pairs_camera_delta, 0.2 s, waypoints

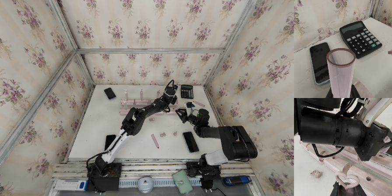R 224 93 879, -69 -41 60, 73 -39 57, 21. L 219 -24 1000, 49 -31 82, 82 49 -30, 20. Camera 875, 1 -63 -77

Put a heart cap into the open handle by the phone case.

R: grip=-6 | L: position x=+0 y=+10 z=+13 rotation rx=-0.4 ry=+0.1 rz=-0.1 grip=-5
